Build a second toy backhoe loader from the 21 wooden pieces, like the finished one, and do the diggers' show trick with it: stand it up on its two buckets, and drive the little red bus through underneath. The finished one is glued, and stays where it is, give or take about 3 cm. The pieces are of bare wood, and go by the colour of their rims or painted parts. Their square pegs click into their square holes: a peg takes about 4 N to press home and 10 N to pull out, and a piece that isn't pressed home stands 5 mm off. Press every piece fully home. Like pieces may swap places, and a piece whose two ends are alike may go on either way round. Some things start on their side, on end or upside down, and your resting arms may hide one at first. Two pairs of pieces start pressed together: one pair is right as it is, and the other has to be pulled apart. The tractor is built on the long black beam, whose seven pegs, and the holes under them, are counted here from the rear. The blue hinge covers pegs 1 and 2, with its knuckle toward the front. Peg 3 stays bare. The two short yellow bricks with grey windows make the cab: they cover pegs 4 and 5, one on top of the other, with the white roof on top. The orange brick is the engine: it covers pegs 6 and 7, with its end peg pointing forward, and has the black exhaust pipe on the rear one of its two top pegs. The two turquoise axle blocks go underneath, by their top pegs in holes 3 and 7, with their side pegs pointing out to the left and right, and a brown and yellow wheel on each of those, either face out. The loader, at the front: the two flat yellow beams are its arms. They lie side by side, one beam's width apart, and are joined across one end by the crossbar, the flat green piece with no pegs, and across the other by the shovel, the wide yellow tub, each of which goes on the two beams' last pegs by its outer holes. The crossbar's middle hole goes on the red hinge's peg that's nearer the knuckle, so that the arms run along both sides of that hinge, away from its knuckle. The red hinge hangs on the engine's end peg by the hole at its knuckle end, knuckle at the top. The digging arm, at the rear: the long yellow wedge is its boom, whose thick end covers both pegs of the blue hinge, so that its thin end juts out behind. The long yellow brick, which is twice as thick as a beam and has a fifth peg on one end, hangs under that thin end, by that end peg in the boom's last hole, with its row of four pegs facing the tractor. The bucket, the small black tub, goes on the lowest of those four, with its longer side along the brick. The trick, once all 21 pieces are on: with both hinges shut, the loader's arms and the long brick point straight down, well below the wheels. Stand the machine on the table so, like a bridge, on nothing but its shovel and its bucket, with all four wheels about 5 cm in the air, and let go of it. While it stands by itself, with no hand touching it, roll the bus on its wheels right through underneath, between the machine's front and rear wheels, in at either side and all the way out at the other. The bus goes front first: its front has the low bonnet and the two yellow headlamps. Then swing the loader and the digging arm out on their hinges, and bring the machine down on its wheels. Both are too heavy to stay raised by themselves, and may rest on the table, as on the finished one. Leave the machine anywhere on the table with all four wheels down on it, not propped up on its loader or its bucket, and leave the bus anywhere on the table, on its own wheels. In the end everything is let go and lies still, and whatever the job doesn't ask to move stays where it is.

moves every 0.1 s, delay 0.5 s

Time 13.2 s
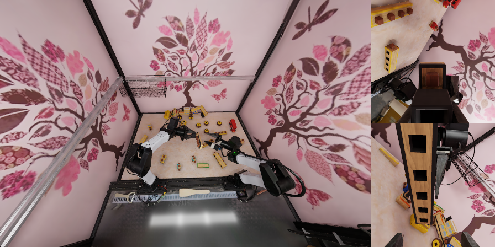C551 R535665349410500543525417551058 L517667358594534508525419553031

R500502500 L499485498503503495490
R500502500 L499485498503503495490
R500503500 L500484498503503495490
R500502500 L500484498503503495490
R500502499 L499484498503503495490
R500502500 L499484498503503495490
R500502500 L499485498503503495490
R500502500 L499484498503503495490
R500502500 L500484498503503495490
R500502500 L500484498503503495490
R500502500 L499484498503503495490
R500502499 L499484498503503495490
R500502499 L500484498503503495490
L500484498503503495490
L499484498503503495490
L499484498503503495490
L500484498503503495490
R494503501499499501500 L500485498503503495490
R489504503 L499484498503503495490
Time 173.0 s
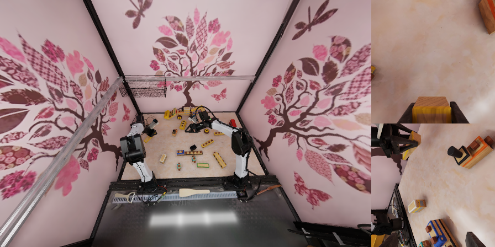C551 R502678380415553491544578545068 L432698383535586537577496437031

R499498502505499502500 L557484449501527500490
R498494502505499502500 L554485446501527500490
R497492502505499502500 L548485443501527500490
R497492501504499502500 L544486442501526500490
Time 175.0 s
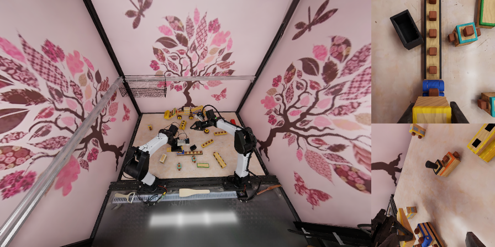C551 R512681388415553500548578541068 L491697343550587497503495400031

R499493500 L499492499
R499493501 L499492498
R499493501 L499492498
R499493501 L499492498
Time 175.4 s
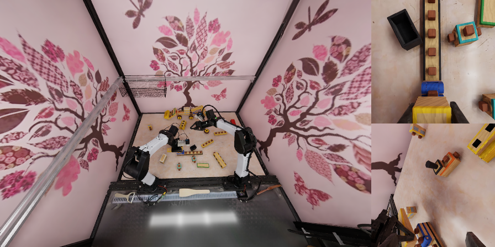C551 R512681388415553500548577542068 L491698343550587497502495400031

R500493501 L499492498
R499493501 L498492498
R499493501 L498493498
R499493501 L498496498
R500493501 L498499498
R500493501 L498499498
R499493501 L498499498
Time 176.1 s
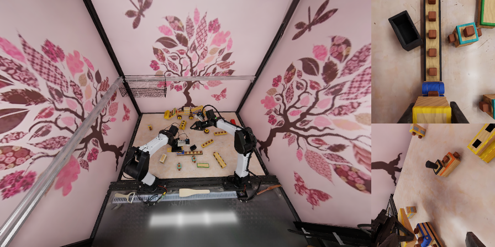C551 R512681388415553500548577542068 L491697343551586498502497400031

R499494500 L498499498
R499493501 L499499499
R499493501
R499493501
R499493501
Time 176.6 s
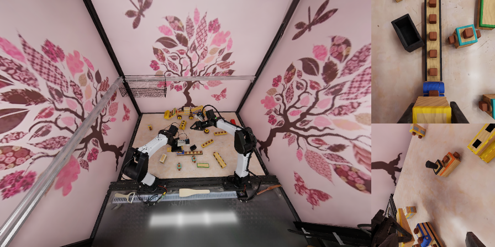C551 R512681388415553500548577542068 L491696343551586498502497400031

R500493501 L502501499
R500493501 L505502499499499500490
R500494501 L507505500
R499494501 L507508501
R499494500 L505510502
R499493501 L503511503
R500494501 L502511504
R500494501 L502510504
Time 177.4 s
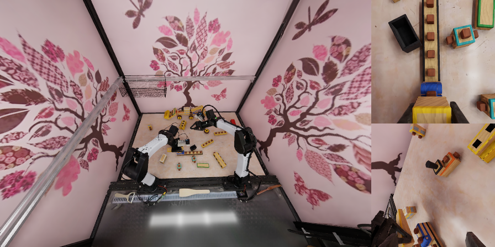C551 R512681388415553500548577542068 L492696342551586497501497400031

R499494500 L502509504
R499494500 L501509504
R499494500 L501508504
R500494501 L501507503
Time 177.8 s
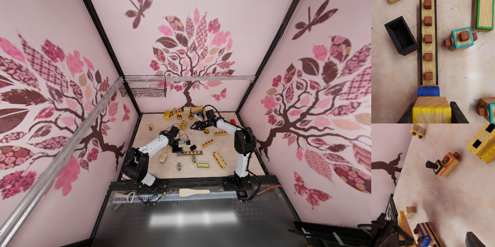C551 R512681388415553500548577542068 L493697341551586498501497400031

R500494501 L501507503
R500494501 L501507503
R499494500 L501507503
R499494500 L501507503
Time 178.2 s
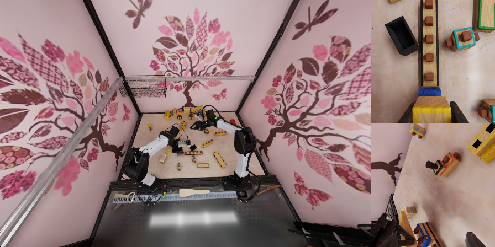C551 R512681388415553500548577542068 L493698342552586498501497400031

R499494500 L501507503
R500494501 L500506502
R500494501 L500503501
R500494501
R499494500
R499494500
R499495500
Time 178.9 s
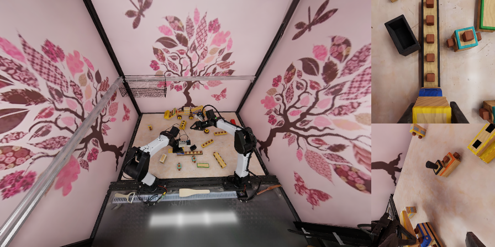C551 R512681388415552500548577542068 L493699342551586498502496400031

R500495501
R500495501
R500496501
R499496500
R499496500
R500496501
R500496501
R500496500
R499496500
R500496500 L500501501500499500490
R500496500
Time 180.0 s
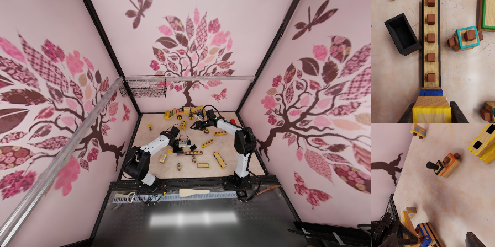C551 R512680388415552500547577543068 L493700342551586498503496400031

R500496500 L500502501
R500496500 L500503501
R500496500 L500505500
R500496500 L500505500
R500496500 L500506501
R500496500 L501505501
R499496500 L500506500
R499497500 L500506500
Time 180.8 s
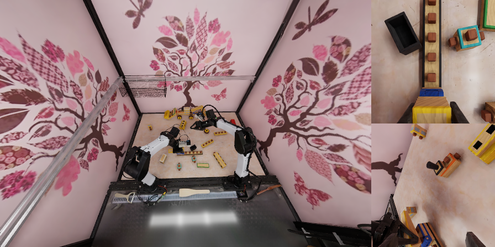C551 R512680388415552500547577543068 L493700342551586498503496400031

L500504500
L500503500
L500503500
L500503500
